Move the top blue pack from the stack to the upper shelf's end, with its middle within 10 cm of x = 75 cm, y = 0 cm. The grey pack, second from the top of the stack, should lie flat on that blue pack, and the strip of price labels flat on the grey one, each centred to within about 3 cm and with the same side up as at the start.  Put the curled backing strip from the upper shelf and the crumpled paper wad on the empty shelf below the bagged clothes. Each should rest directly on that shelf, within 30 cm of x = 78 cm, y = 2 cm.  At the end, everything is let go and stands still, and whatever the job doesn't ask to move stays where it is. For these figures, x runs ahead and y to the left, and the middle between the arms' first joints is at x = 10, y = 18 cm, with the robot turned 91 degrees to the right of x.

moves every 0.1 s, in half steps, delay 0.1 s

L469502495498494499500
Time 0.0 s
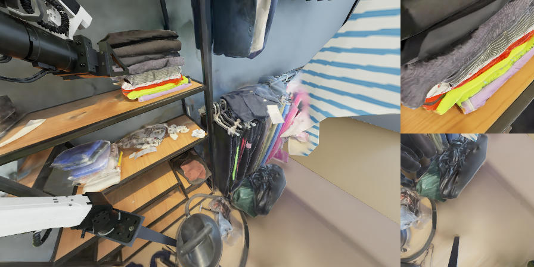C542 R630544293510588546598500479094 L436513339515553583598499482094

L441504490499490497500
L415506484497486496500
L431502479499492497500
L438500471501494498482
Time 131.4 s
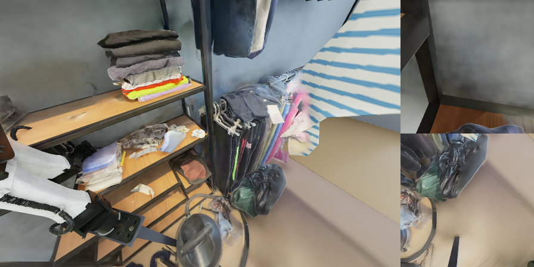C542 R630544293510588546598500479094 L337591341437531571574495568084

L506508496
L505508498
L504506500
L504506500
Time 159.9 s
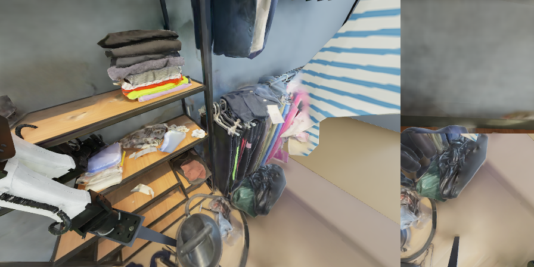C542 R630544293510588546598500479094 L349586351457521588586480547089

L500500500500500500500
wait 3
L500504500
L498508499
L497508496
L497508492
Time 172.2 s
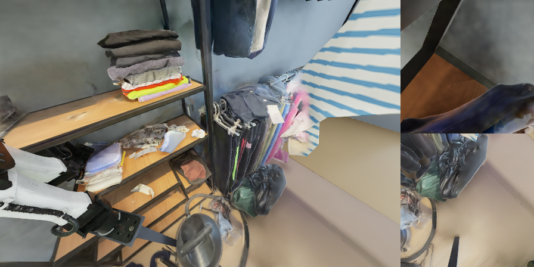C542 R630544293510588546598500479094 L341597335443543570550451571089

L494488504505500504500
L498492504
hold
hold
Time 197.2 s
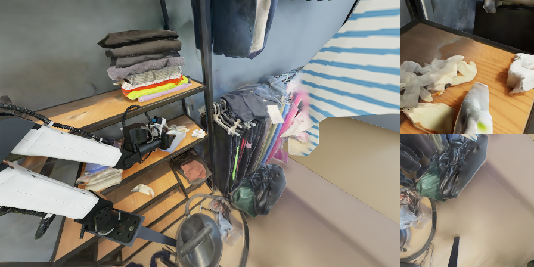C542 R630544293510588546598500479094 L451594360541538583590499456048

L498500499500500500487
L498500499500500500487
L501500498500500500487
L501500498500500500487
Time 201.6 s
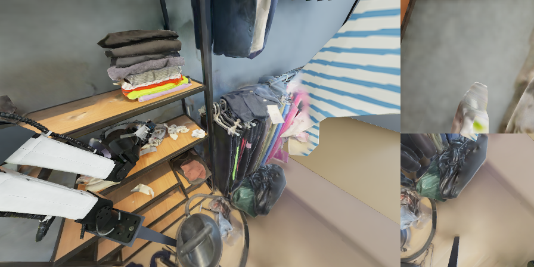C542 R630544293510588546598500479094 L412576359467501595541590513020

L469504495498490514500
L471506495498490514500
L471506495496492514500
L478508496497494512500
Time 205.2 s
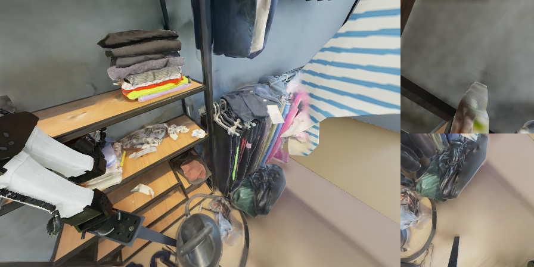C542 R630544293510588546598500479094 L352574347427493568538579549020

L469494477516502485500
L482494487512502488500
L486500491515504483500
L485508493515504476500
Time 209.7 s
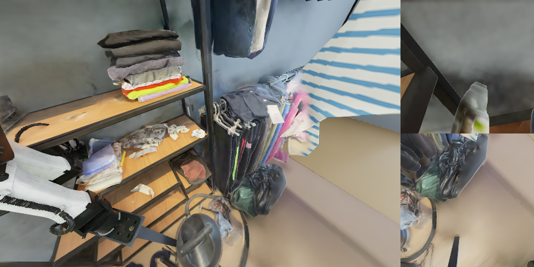C542 R630544293510588546598500479094 L337584341434520573573542554020

L501504498
hold
hold
hold
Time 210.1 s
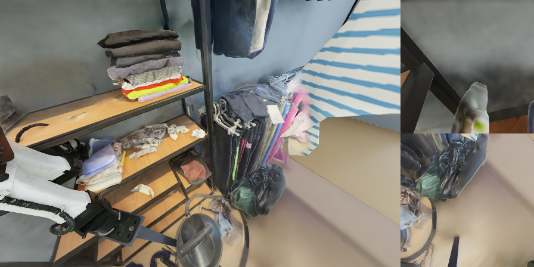C542 R630544293510588546598500479094 L337585341435521573573544553020

hold
hold
L501500503504502497500
L503500504507504494500
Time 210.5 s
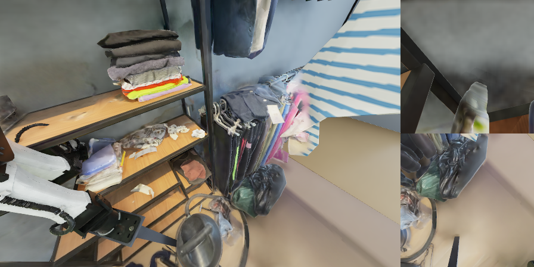C542 R630544293510588546598500479094 L337585341435522573573544552020

L505502504509506491500
L506502505510506489500
L507502508513508486500
L509504509513508486500
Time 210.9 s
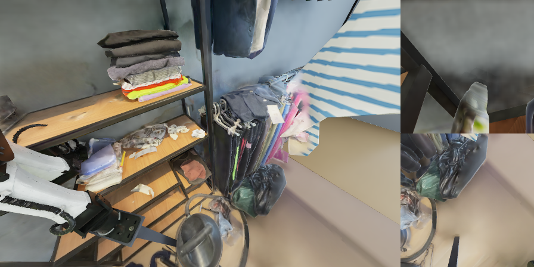C542 R630544293510588546598500479094 L337585341437521574575543551020

L507504508514508484500
L509506509512508484500
L507506508510506487500
L506506507507504490500
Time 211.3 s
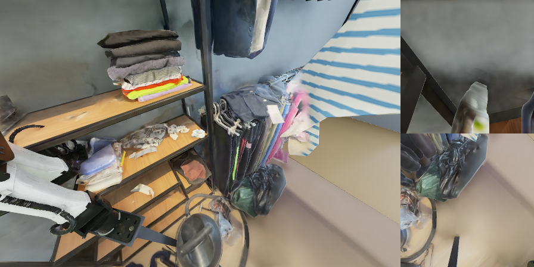C542 R630544293510588546598500479094 L338584341441521578579536550020

L504506506506504492500
L502508505505502494500
L502508505505502494500
L500508504503500495500
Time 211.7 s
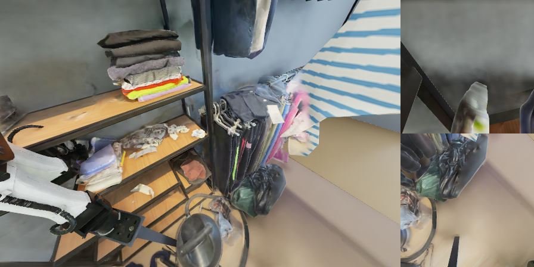C542 R630544293510588546598500479094 L338585342442521579580533550020

L501502503
L501496503
L501496503
L499496502
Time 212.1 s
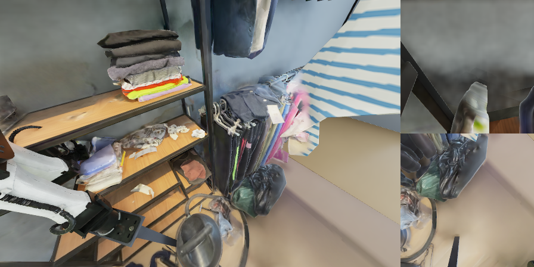C542 R630544293510588546598500479094 L338586342443522579581531550020

hold
hold
hold
hold
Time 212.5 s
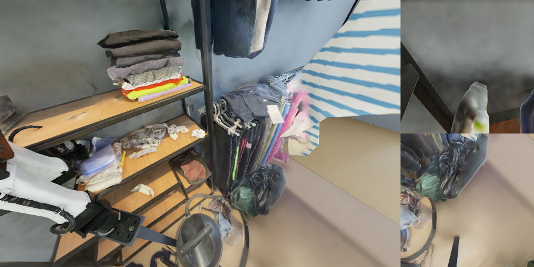C542 R630544293510588546598500479094 L338585342443521579581531550020

hold
L502502501501504498500
L505502503504506495500
L511502505505510494500
L512504503507512490500
L513504501505512489500
L513506501506512487500
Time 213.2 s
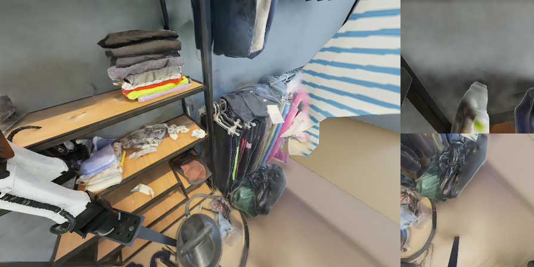C542 R630544293510588546598500479094 L339585343446521581583529548020

L514506504506514487500
L514508504505514485500
L510508502503510488500
L508508502502506490500
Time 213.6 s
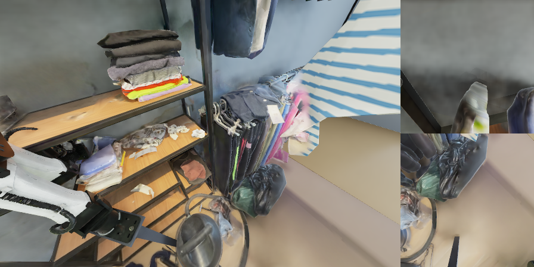C542 R630544293510588546598500479094 L341585343452520585587523544020

L507512499499504493500
L505512498499502493500
L504510497498502495500
L504510497498502495500
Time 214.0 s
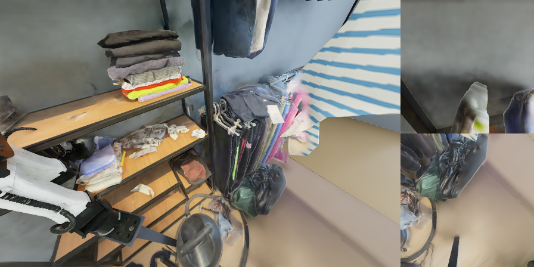C542 R630544293510588546598500479094 L341584344453520586588522543020

L504510497
L502510496
L502510496
L502510496
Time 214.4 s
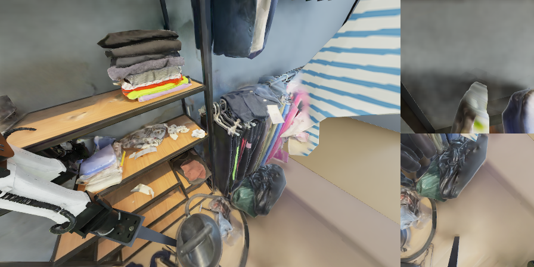C542 R630544293510588546598500479094 L342584344454520587588521542020

L502510496
L501508498
L501506498
L501504498
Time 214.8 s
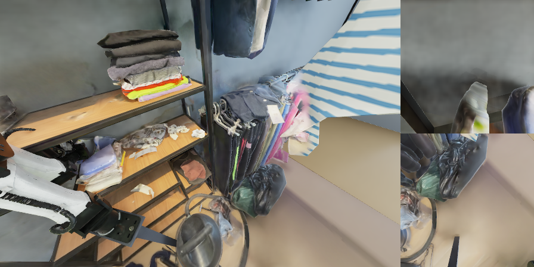C542 R630544293510588546598500479094 L342585344454521587589520542020

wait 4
L499496497499496506500
L497492496500492513500
L498488495500486520500
L498484495500482524500
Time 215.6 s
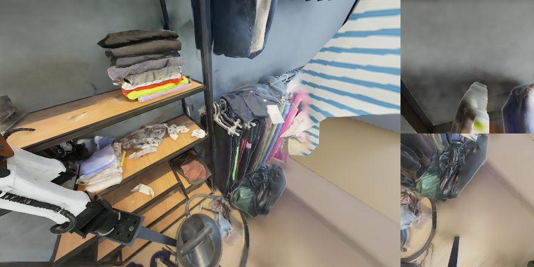C542 R630544293510588546598500479094 L342586343454521586589520542020

L502482492501476527500
L500476491503472528500
L497468488506468529500
L495464487506464529500
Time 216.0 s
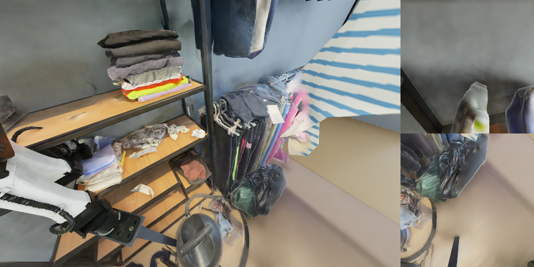C542 R630544293510588546598500479094 L342585344446518582583527549020

L492462483504464533500
L491460482501464536500
L490462480495466540500
L492464479489470543500
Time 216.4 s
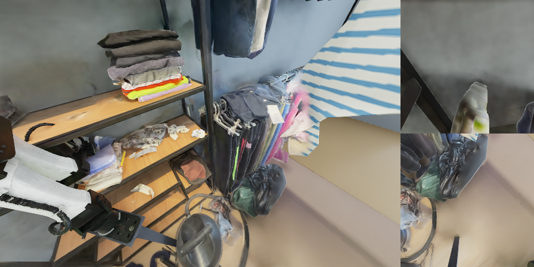C542 R630544293510588546598500479094 L343582344436512576575534557020

L501464483484476548500
L508464488481482551500
L524462496481490551500
L535460501481496551500
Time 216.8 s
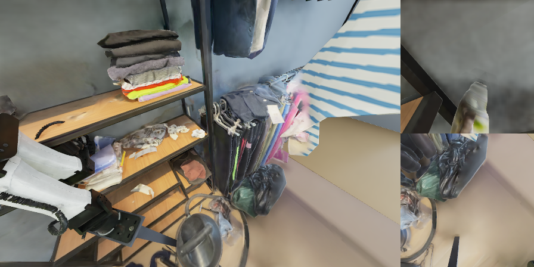C542 R630544293510588546598500479094 L343578344429505570562551559020

L541462506481500551500
L542464509479500550500
L541466510479500550500
L540472510477498549500
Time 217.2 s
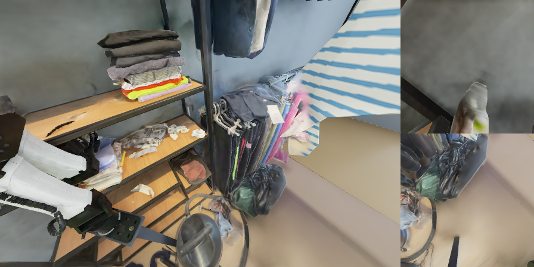C542 R630544293510588546598500479094 L349575347432497573552569551020

L535478505475498548500
L531484504474496547500
L528488502472494546500
L527492504472494546500
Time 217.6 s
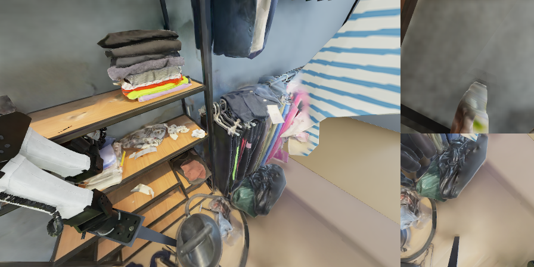C542 R630544293510588546598500479094 L355572352436493577535586537020

L525492503473492545500
L523492502473490545500
L524492500473488545500
L524492500473486545500
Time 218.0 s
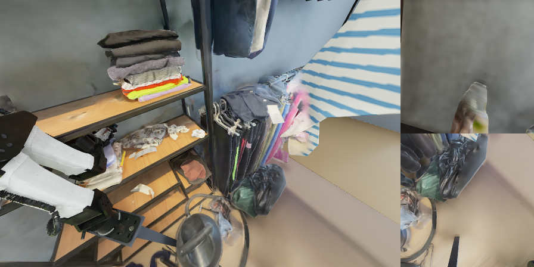C542 R630544293510588546598500479094 L360573355439493579518596523020

L530492501472482542500
L537492502472478540500
L544494501476470533500
L545496499480462524500
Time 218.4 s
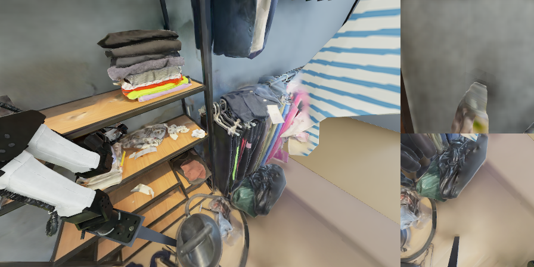C542 R630544293510588546598500479094 L367574358439494579500600508020

L523490493490464517500
L509494491489466515500
L501504487483468512500
L505508489482474509500
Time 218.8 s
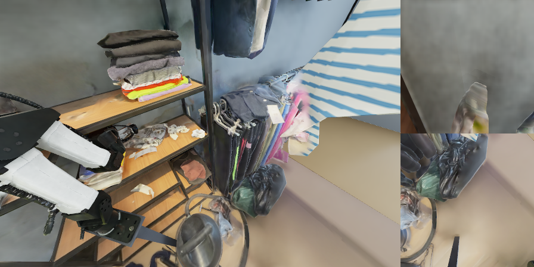C542 R630544293510588546598500479094 L374575360433496574492600498020

L511514496475482511500
L504522495470484512500
L500518496473486511500
L501516498473490510500
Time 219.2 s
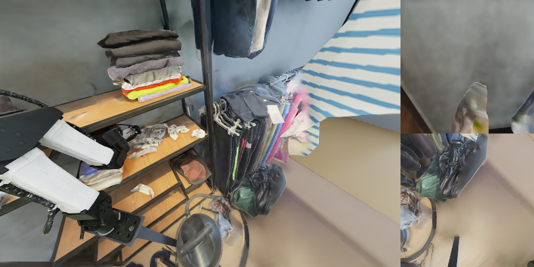C542 R630544293510588546598500479094 L376578359428500569488598487020

L503514499473492510500
L504512500476492509500
L504508502476494509500
L504504502476494509500
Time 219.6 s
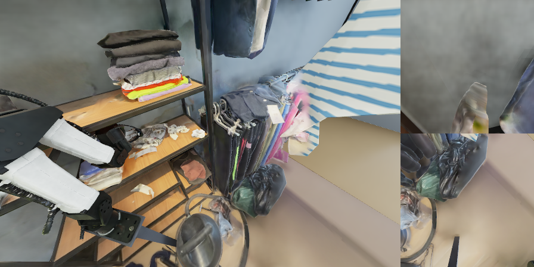C542 R630544293510588546598500479094 L376582360427507568485596474020

L502500501481494509500
L502492496488494507500
L503488495493494506500
L501484494497494505500
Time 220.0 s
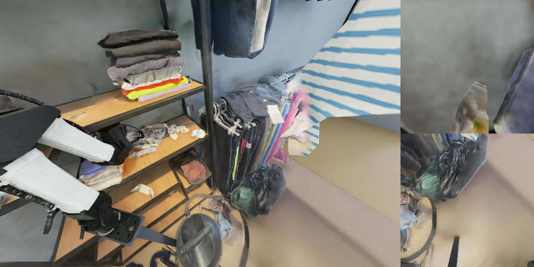C542 R630544293510588546598500479094 L376585361427512567483592465020

L500480496500494504500
L500478496502494505500
L501480498503494504500
L499486497503496504500
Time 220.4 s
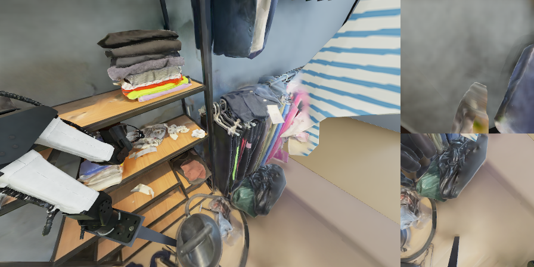C542 R630544293510588546598500479094 L376584361426512566483592464020

L499494497
hold
hold
hold
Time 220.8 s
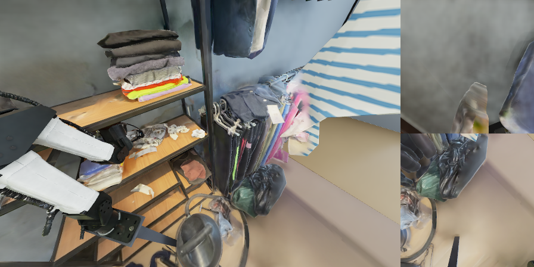C542 R630544293510588546598500479094 L376583360425511565482592464020

hold
L500504500498498499500
L501508498496494500500
L501510498492492498500
L500514500489492499500
L500514496492490498500
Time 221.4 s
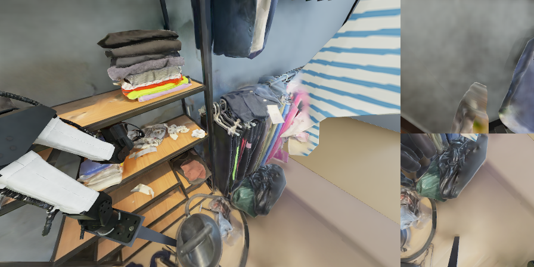C542 R630544293510588546598500479094 L376583360423511563482591463020

L501512489495486497500
L501512487497484496500
L502510486500484496500
L500510485502482496500
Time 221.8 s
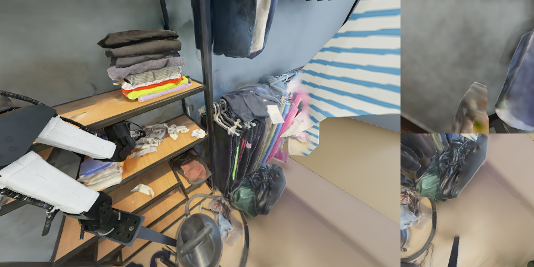C542 R630544293510588546598500479094 L377583359420512559484590460020

L501510483502482496500
L500508485504482497500
L500510485501482498500
L501512483501482498500
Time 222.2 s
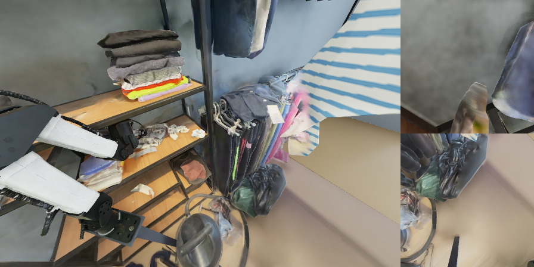C542 R630544293510588546598500479094 L378582358416511554487591461020

L501516483499482497500
L501518483499482497500
L500518482498480499500
L498518486496484498500
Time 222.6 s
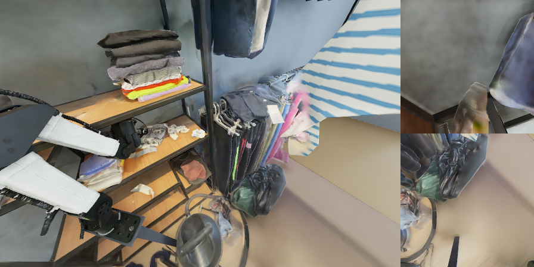C542 R630544293510588546598500479094 L379582356413510549490592463020

L497520488496490500500
L497522492493494501500
L497522492493496501500
L498522495493496501500
